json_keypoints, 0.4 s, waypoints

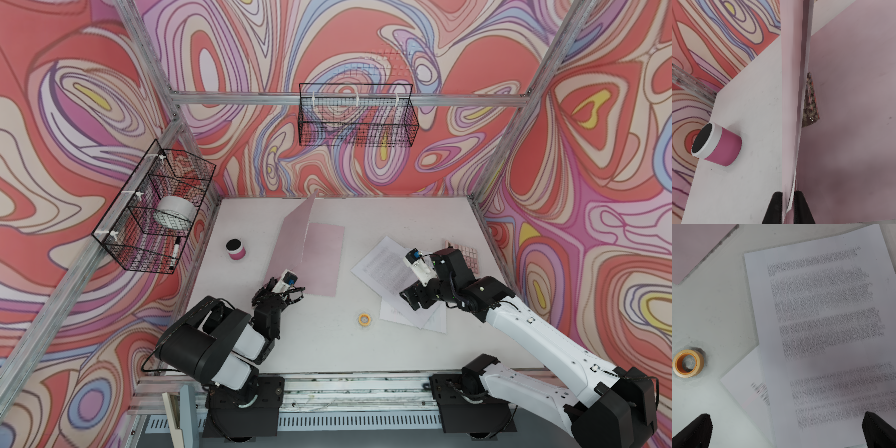R 241 -166 146, 48 33 -82, 56 -83 0, 88. L 299 260 73, 94 11 -31, -11 -77 -63, 7. Camera -115 72 873, 63 -2 -78, -2 -100 1
{"right": {"points": [183.3, -205.8, 243.8, 210.0, -121.8, 146.1, 271.0, -210.9, 145.8]}, "left": {"points": [186.0, 246.4, 110.2, 297.7, 249.6, 64.4, 300.8, 270.7, 81.6]}}

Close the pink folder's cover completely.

{"right": {"points": [183.6, -206.1, 243.7, 210.1, -122.1, 145.9, 271.3, -211.2, 145.6]}, "left": {"points": [185.0, 228.6, 96.5, 298.1, 246.7, 59.1, 299.0, 261.7, 75.8]}}
